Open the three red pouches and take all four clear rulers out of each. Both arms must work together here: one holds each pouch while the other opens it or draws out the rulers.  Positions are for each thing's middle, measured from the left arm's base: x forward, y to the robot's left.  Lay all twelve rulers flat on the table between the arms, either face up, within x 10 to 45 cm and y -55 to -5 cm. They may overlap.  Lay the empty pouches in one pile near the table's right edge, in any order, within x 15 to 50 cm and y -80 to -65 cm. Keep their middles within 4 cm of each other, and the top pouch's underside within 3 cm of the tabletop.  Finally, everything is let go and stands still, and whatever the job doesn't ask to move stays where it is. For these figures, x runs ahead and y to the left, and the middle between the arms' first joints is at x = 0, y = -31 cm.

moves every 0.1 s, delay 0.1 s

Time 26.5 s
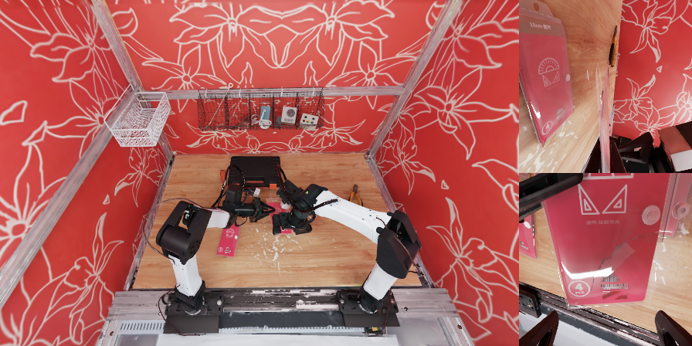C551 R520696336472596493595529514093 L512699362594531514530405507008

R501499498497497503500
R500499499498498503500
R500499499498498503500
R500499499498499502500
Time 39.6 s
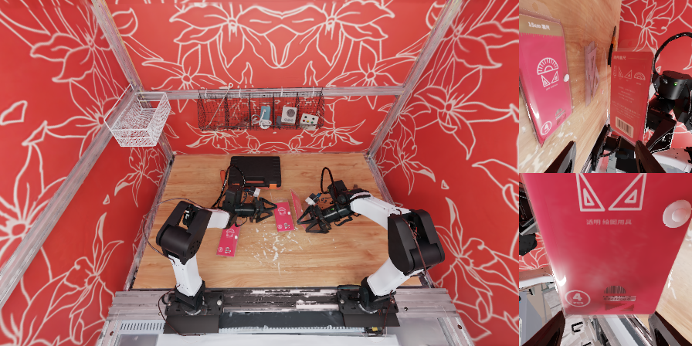C551 R537695342416552484553585498080 L512699362594530514529405507055

R514499496501500496504
R529498492501500492500
R552501485502500482500
R570506479503500472500
R581513473504499462500
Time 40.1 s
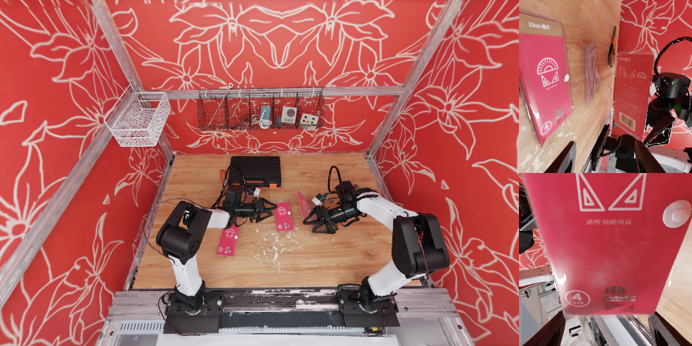C551 R546694341419557487558581497080 L512699362594530514529405507055

R587517468503497455500
R591522465502497451500
R595527462499498449500
R597531461497498450500
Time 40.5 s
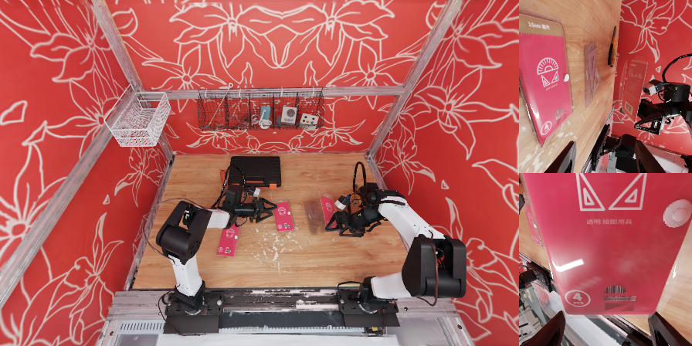C551 R570696336445584498584555501080 L512699362594530514529405507055

R598530462497498451500
R595530466497497459500
R593529470498497466500
R582528477498495476500
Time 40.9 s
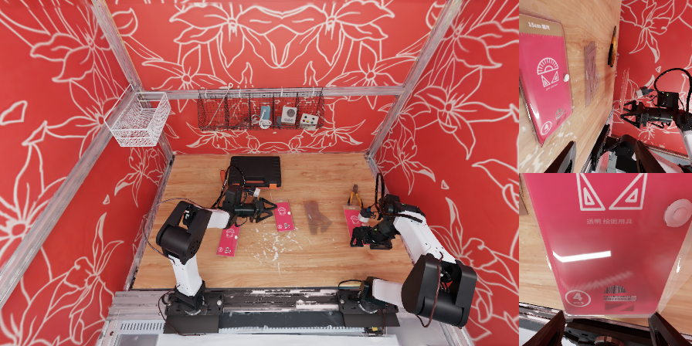C551 R596705326482598499598518496080 L512699362594530514529405507055

R571528481498493484500
R552526488498491490500
R538528491497491493500
R522519495497492494500
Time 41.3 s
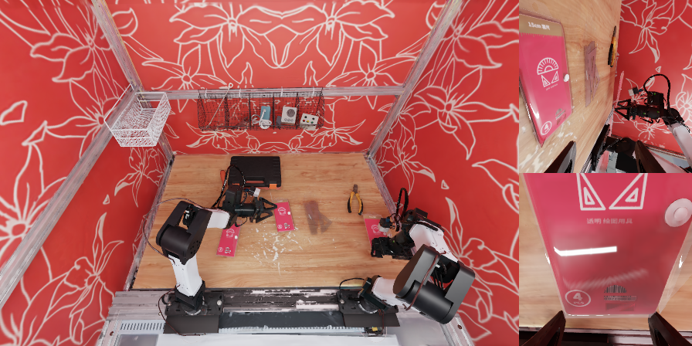C551 R616713320494600500600506494080 L512699362594530514529405507055

R514511497497494495500
R510505497497496496500
R508504495496498497500
R506504493495499497500
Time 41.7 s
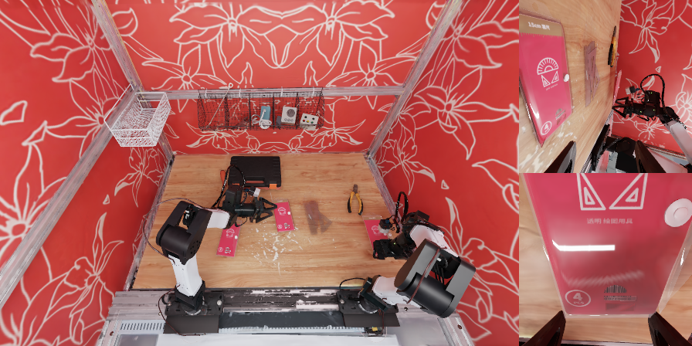C551 R619716321497600501600503500080 L512699362594530514529405507055

R506503492495500498500
R504503493495500498500
R503502495497500499500
R501501497
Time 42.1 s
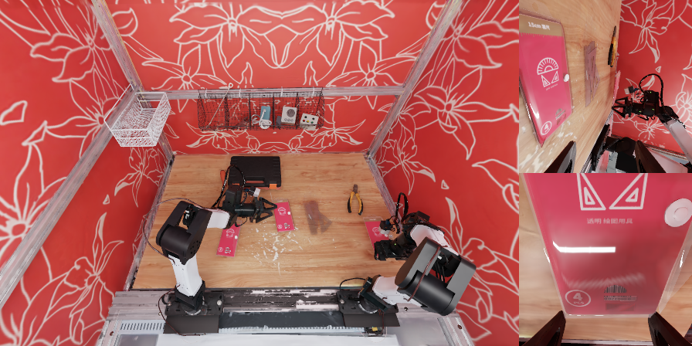C551 R620717320499600498600501501080 L512699362594530514529405507055

hold
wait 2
R501505502501500500500
R502509504501501499500
R500512503
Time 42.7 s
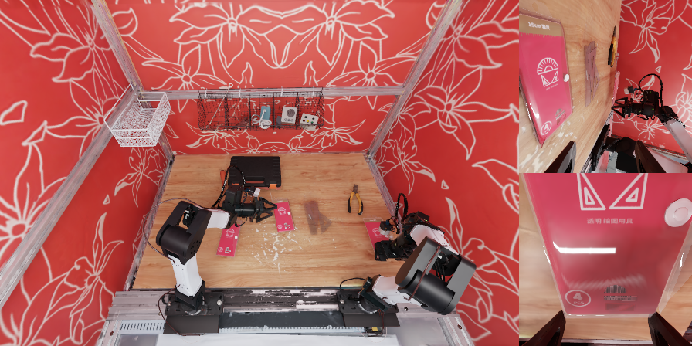C551 R620718319499600497600501501080 L512699362594530514529405507055

R498512501500502500500
R495509502
R493507502
R491506503
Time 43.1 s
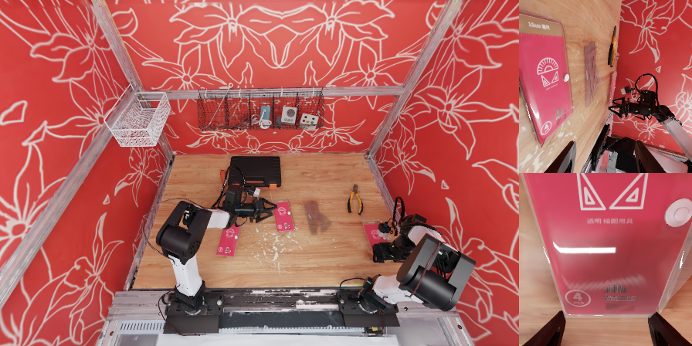C551 R620721319499600496600501500080 L512699362594530514529405507055

R488507502
R487507501501500501500
R489504501501500501500
R491503502
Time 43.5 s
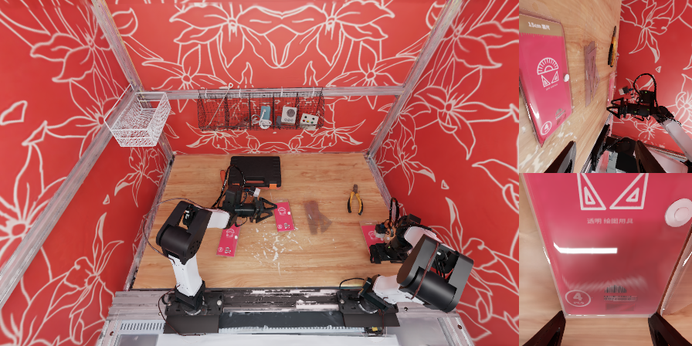C551 R618723318500600495600500501080 L512699362594530514529405507055

R492503502
R492503501
R493503501
R493503501
R492503501
R492503501
R492503501
R493503501501500502514
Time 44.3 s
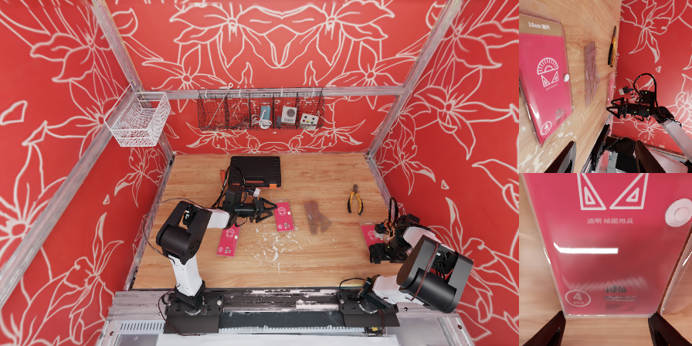C551 R617723318501600496600499501080 L512699362594530514529405507055

R493503501501500502514
R493502502501500502510
R497499504
R498499504
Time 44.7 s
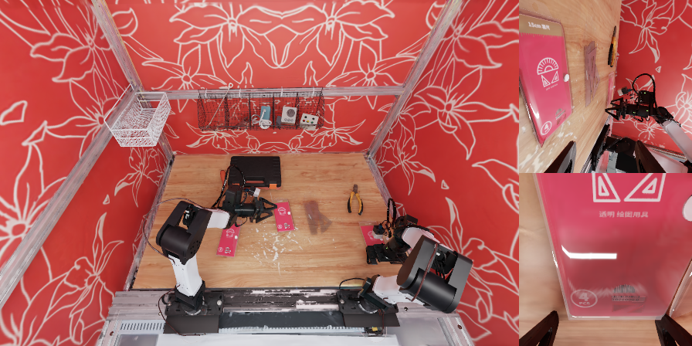C551 R616724318500600495600500501093 L512699362594530514529405507055

R499499503
R499493500 L486497499
R499488497 L473493498500498500500
R499476494 L454492495500495500500
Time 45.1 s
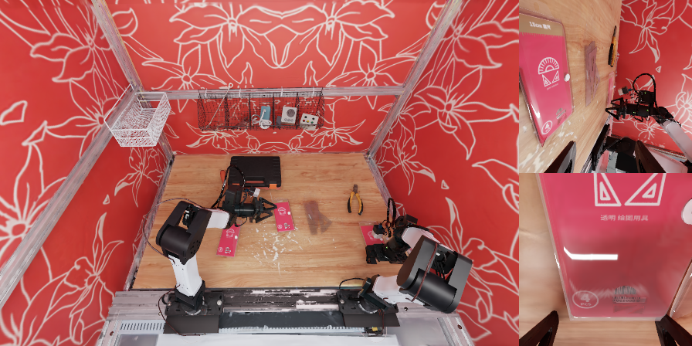C551 R615723318499600496600501501093 L510699362594530515530405507055

R501467492 L442488493501494500500
R490465500 L443491490502495499500
R478469506 L449497489502496500500
R456476516497499501500 L461504487
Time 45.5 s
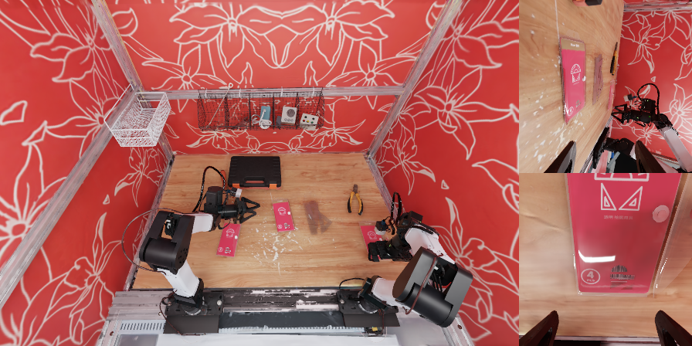C551 R614715320500600500600500502093 L492697363592530525529405510055

R443480523497501501500 L470505487500501500500
R435483530498504500500 L484502489500503499500
R433485534498508499500 L494499490501504499500
R433489536499510498500 L500496491501504499500
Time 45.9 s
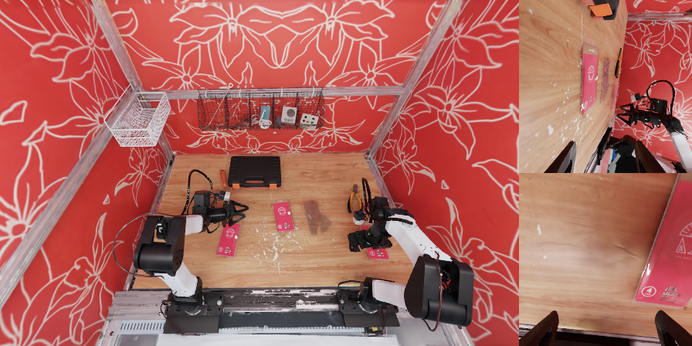C551 R593710328498600498599502513093 L482699361591531527529405512055

R433491538500510498500 L500495494501503499500
R433493540501510498500 L500495495
R432494544502509498500 L500495496
R431497545503507498500 L500495497
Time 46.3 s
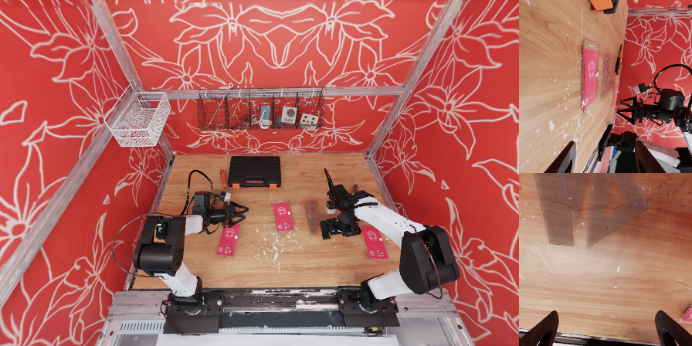C551 R569708339498600496599502514093 L482699359592531525529405511055

R430498545504506498500 L499496499
R432501542504505498500 L499498500
R435504539503505497500
R445507532502505497500
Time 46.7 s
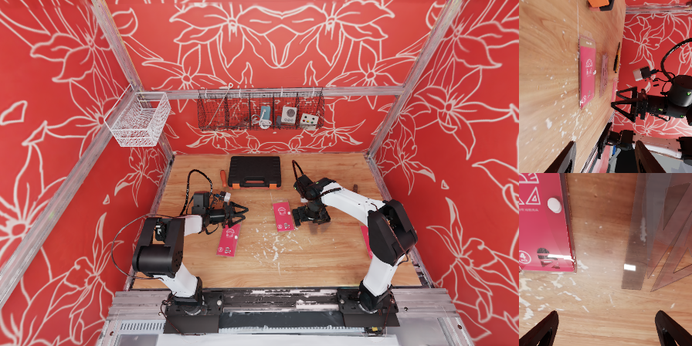C551 R543708353498600498599503513093 L482698359592530525528405510055

R454510525501504496500
R470513514500504496500
R480515508500504496500
R493511503500503496500
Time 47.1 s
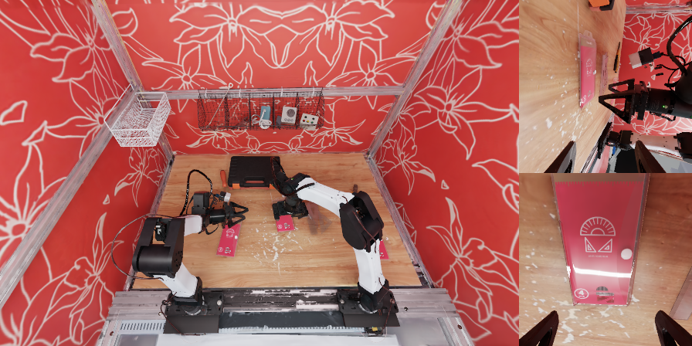C551 R525712360497600499599503512093 L482698359592530525528405510055

R499505505501502496500
R502500507502502497500
R503499508502501497500
R504500507502501497500
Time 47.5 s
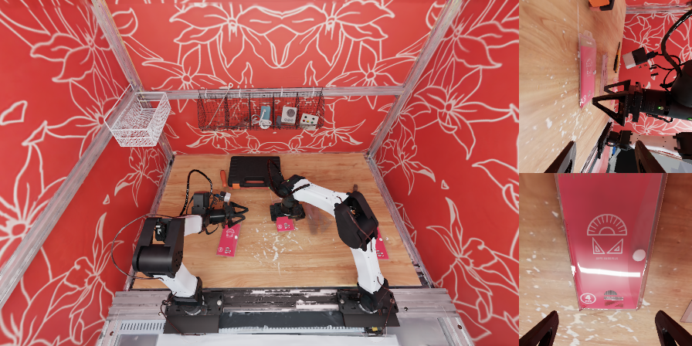C551 R524714359498600498599502510093 L482698359592530525528405510055

R504501506501501497500
R505501505501501497500
R505502504501500497500
R505501503501500497500
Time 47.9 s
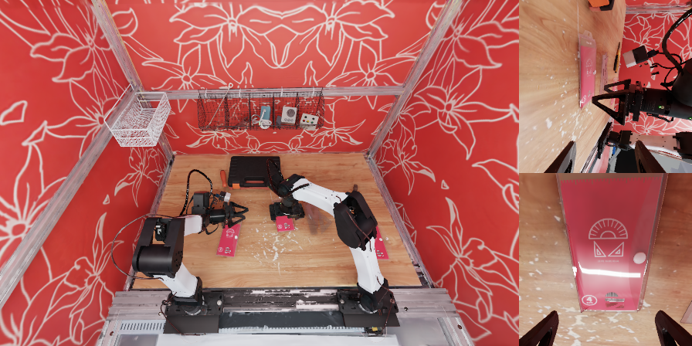C551 R523714360498600498599502510093 L482698359592530525528405510055

R503500502
R501500501
R501500501
hold
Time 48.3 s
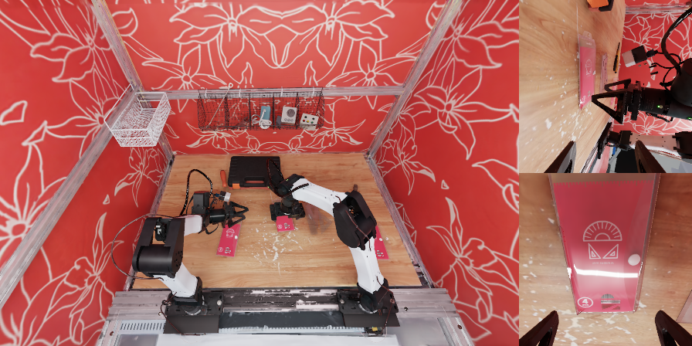C551 R524714360501600499600499510093 L482698359592530525528405510055

hold
R499504500
R499508501
R498513502
R498516502
R498514502
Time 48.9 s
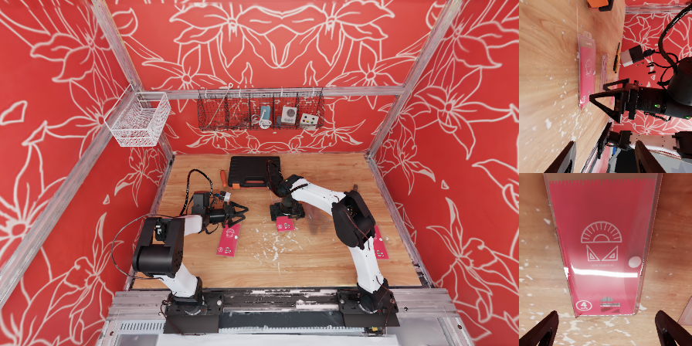C551 R524716360501600499600499510093 L482698359592530525528405510055

R499512501
R499509500
R500508500
R501507499
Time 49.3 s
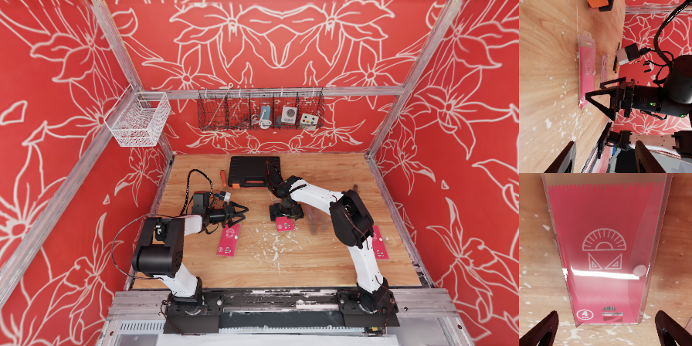C551 R523718361501600499600499510093 L482698359592530525528405510055

R501506498
R501506498
R501506498
R501505499
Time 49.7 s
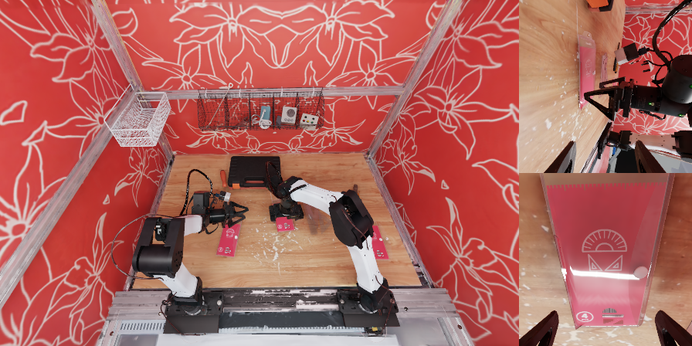C551 R524719361501600499600499510093 L482698359592530525528405510055

R500502500
hold
hold
hold
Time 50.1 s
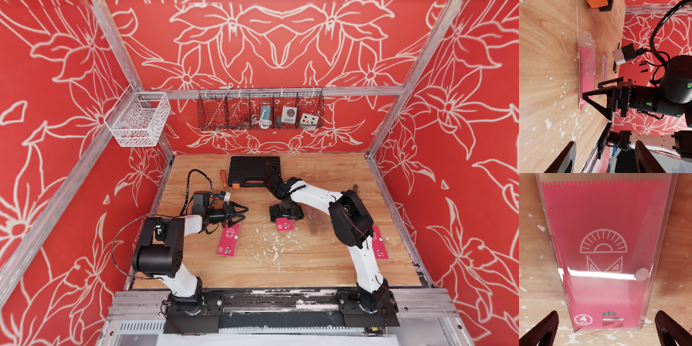C551 R524719361501600499600499510093 L482698359592530525528405510055

hold
R499503501
R498507502501500501500
R498509502
R499510501
R499508501
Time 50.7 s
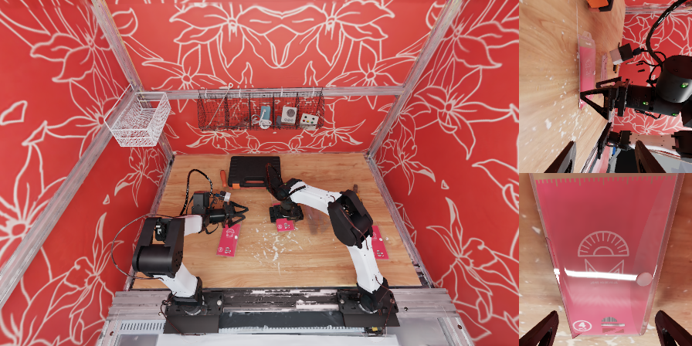C551 R524721361501600500600500510093 L482698359592530525528405510055

R499507500500500500500
R500505500
R500504500
hold
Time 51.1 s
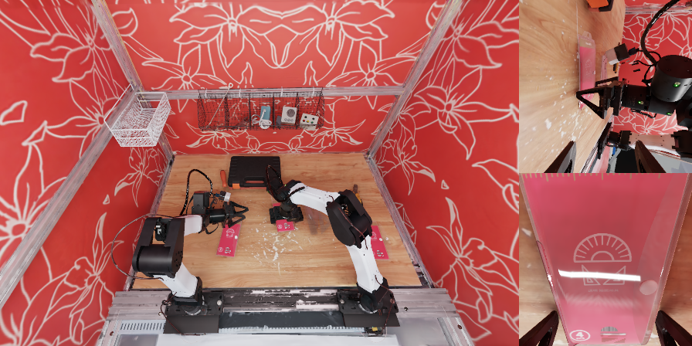C551 R524723361501600500600500510093 L482698359592530525528405510055

hold
hold
hold
R500500500499500500460
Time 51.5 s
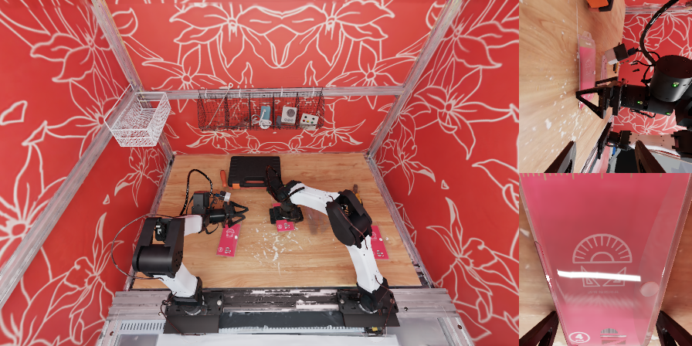C551 R524724361500600500600500510093 L482698359592530525528405510055

R500500500499500500460
R499488499499500500460
R499475498499499501460
R490455491497497508460
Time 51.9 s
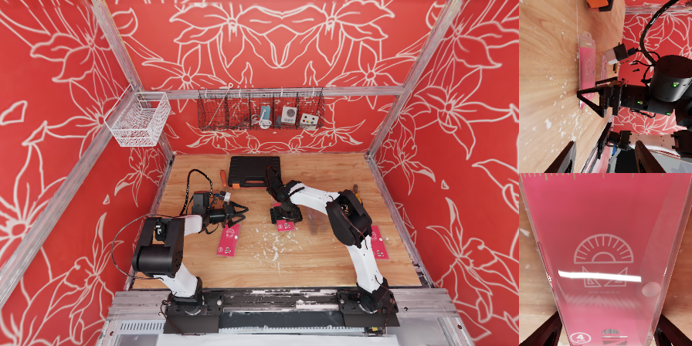C551 R524723361501600499600499510085 L482698359592530525528405510055

R480437484495494515490
R463431476496491521490
R448429470499490525490
R441446466499490522490
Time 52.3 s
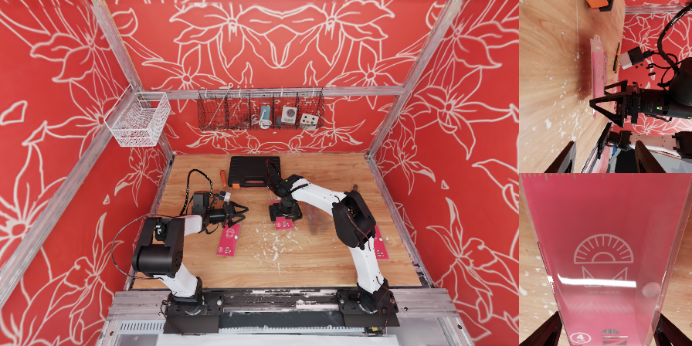C551 R519713358492600495599509513085 L482698359592530525528405510055

R439463462497490517490
R442472470497494512490
R447476479498497508490
R455482488499499506490
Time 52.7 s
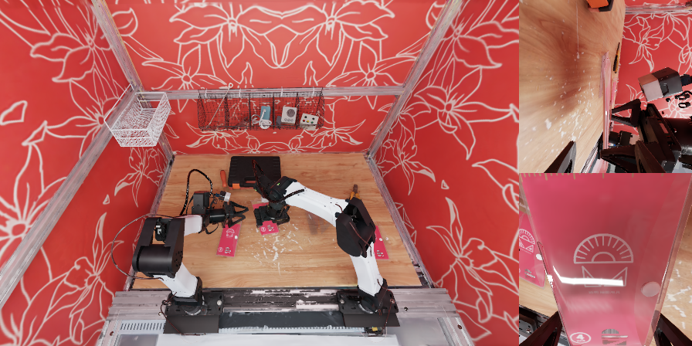C551 R501702348478597493594524524085 L482698359592530525528405510055

R463486491499499505490
R479488493499500503490
R488488495499500503490
R494489496
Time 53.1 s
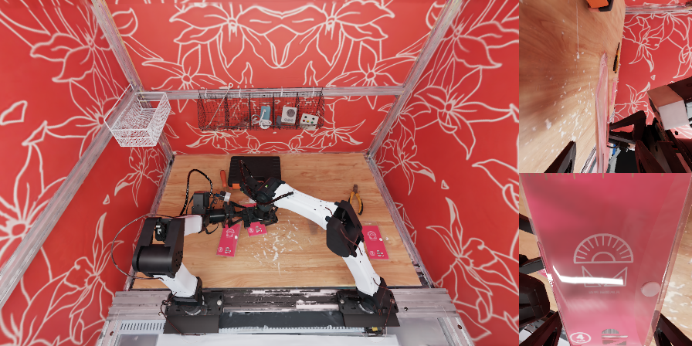C551 R491701346475597493593526526085 L482698359592530525528405510055

R495490497
R494490498499500503490
R494490498499500503490
R494491498
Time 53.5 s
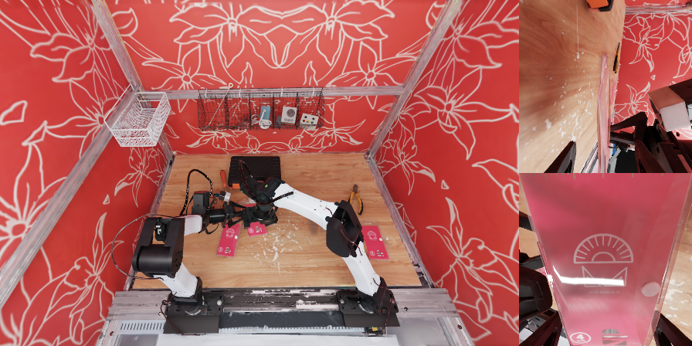C551 R491700346475596492593526525085 L482698359592530525528405510055

R497495498
R499498498
R499499498
hold
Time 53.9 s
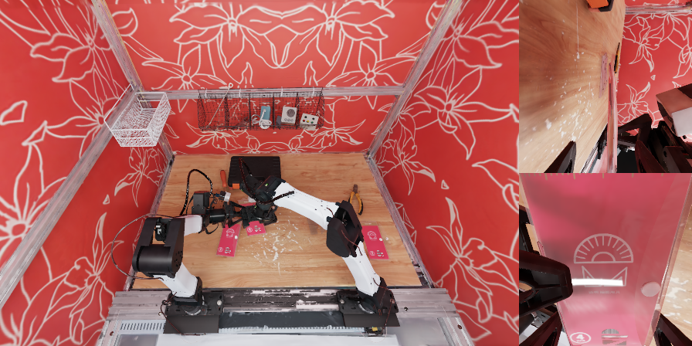C551 R490698345473596491593528525085 L482698359592530525528405510055

hold
hold
hold
hold
L500500499500500500460
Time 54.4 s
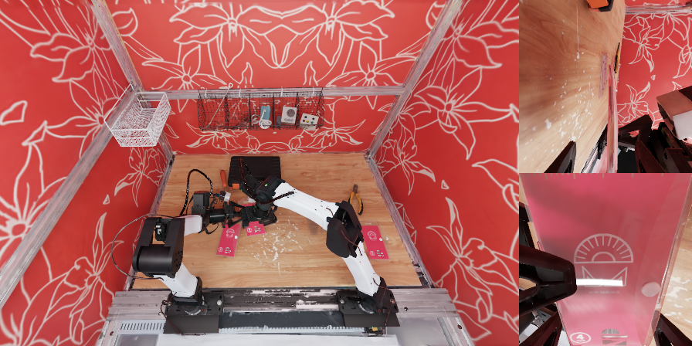C551 R490698345473596491593528525085 L482698359592530525528405510055

L500500499500500500460
L500501499500500500463
L500501499500500500484
R501499501 L500503499499499501493
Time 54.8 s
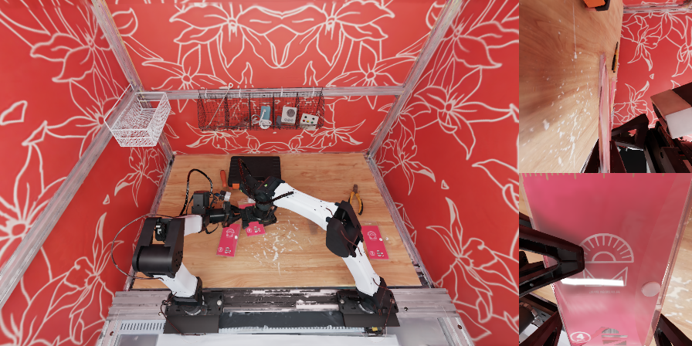C551 R490699345473596491593528525085 L482697359593529524528404509008

R501499501 L500503499499499501493
L500503500499499501493
R501499501501500500514 L500503499
R501499501501500500510 L500503499
R501499500501500500509 L500502499
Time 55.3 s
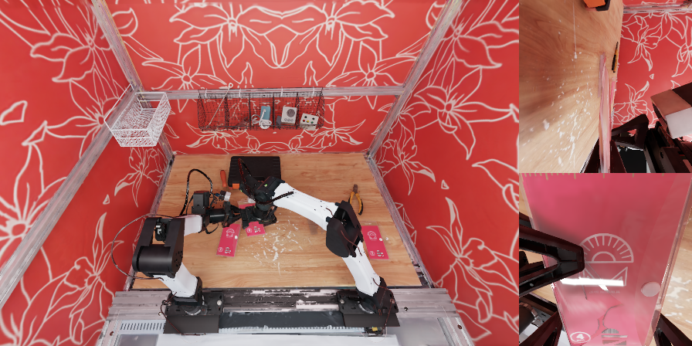C551 R490699345473596491593528525089 L482698359592530525528405509008

L501500497
L502498497
L502498497
R503493500 L501497497
R505487501499500500500 L501498498
R509482504 L501497498
R511477507 L501497498
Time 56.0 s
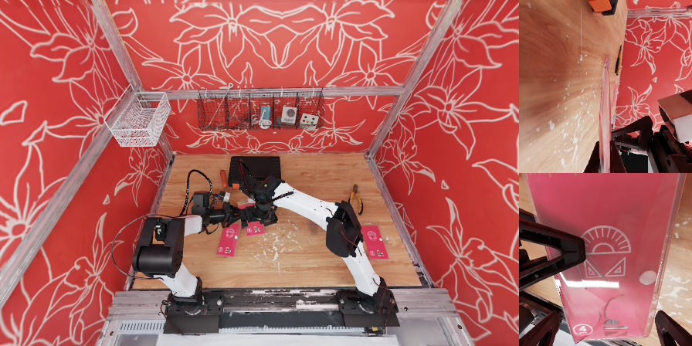C551 R490698345474596491593528525093 L482699359591531526529405511008

R515483515500499504490 L501498498
R519489520498499507490
R517497518498499508474
R512503513498498507480
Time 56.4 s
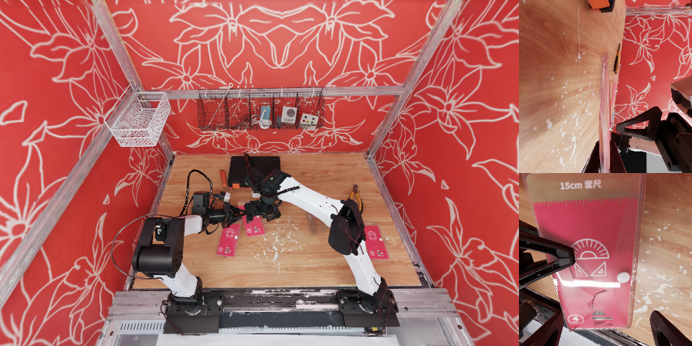C551 R495695349472595490593530523079 L482698359592530525528405511008

R502506507499497506477
R495505503500497506487
R494501501500497505493
R496499501500498504500
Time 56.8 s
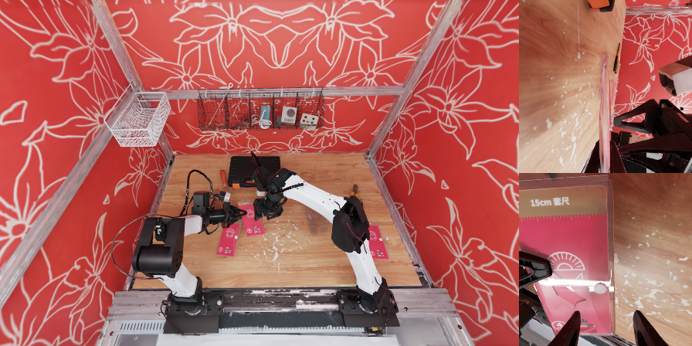C551 R497697352469594489592533523052 L482698359592530525528405511008

R496497501500498504500
R497497501500498503500
R498497500500498503500
R498498500500499503500
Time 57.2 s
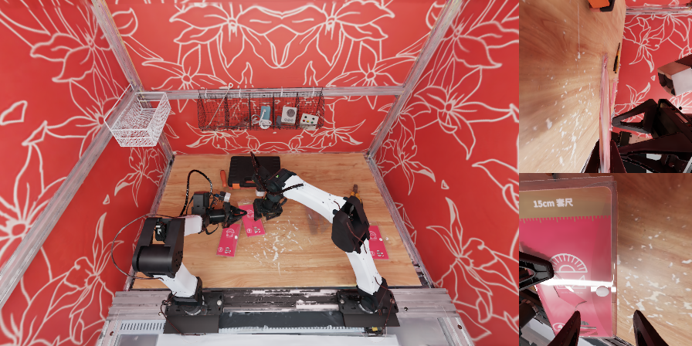C551 R497697352468594488591534524051 L482698359592530525528405511008

R499498501
R500498501
R500496501
R500496501
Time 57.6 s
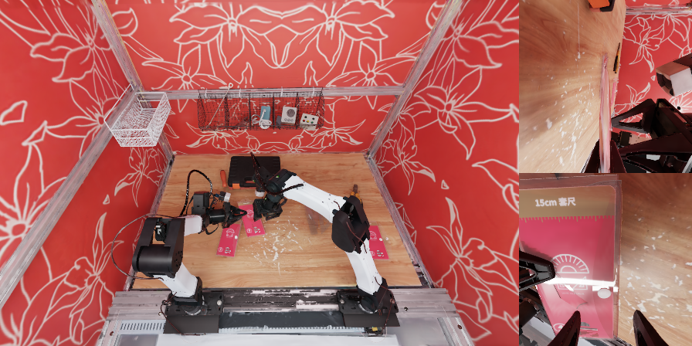C551 R496698352466593488590536524051 L482698359592530525528405511008

R500498500
hold
hold
hold
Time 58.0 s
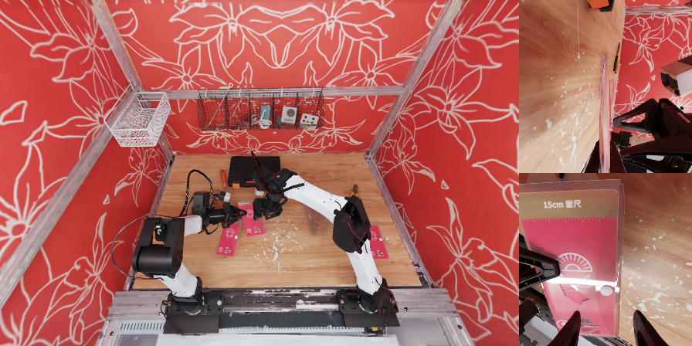C551 R496697352465593488590537525051 L482698359592530525528405510008

R499509499
R497516499
R496518498
R493515499
R492511500
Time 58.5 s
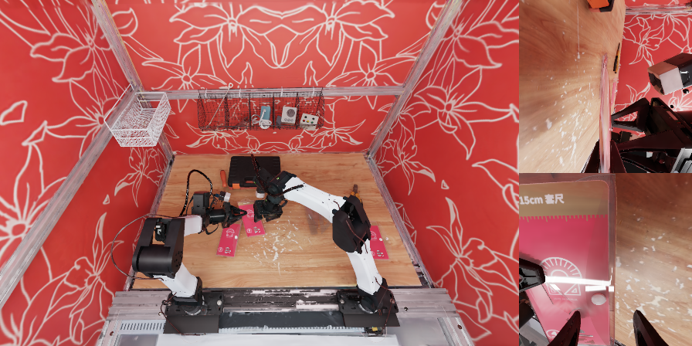C551 R497700352466593488590536524051 L482698359592530525528405510008

R494509500
R495509500
R496508499
R496508499500500499495
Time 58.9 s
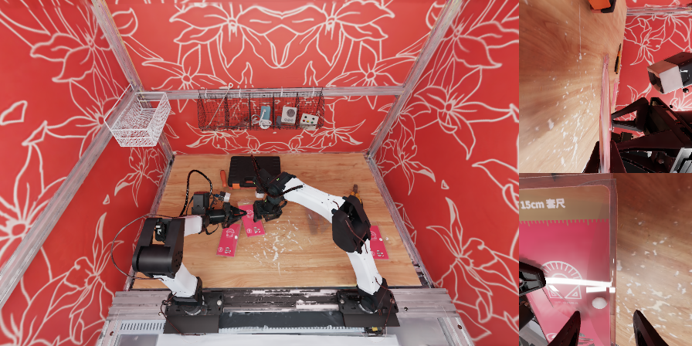C551 R496701352465593489590537525051 L482699359592531526529405510008

R496507499500500499495
R497508499500500498490
R498508499500500498490
R499508499499500498490
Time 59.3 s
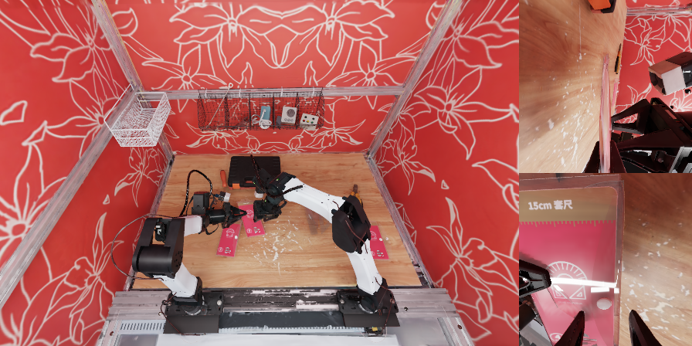C551 R495701352463592489589538525041 L482699359592531526529405510008

R502508499499501497490 L501498500
R503508499499501497490 L501498500
R503508499499500497490 L501498500
R502507498498500498490 L501497500
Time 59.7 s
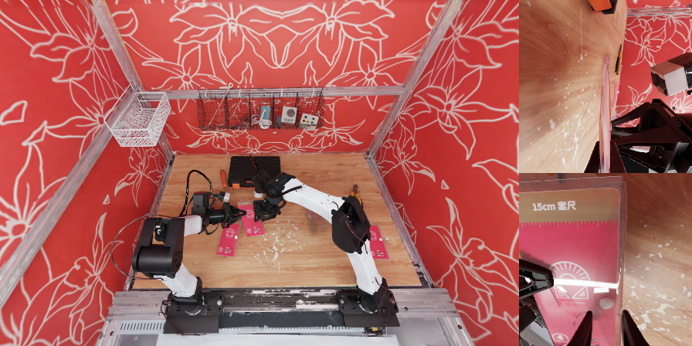C551 R495701352464593490589538525028 L482699359591531526530405510008

R501507498498500498490 L501497500
R500507498498500499490 L501497501
R500506497498499499490 L501497501
R500506498498499499495 L501497501
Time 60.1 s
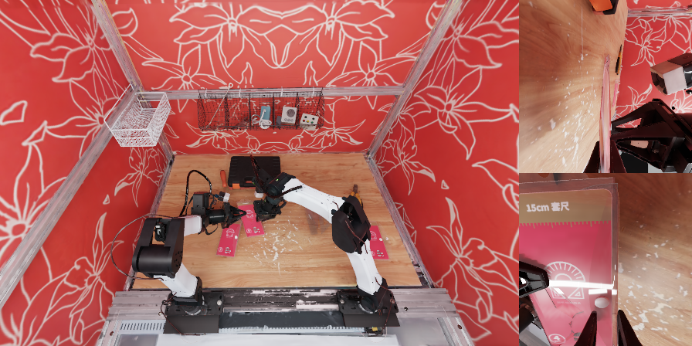C551 R495701353465593490590537525021 L481699359591531526530405511008

R500506498498499499495 L501497501
R502501498494499512495 L501497501
R504496499491499525505 L501497501
R504494498488499538500 L501496501
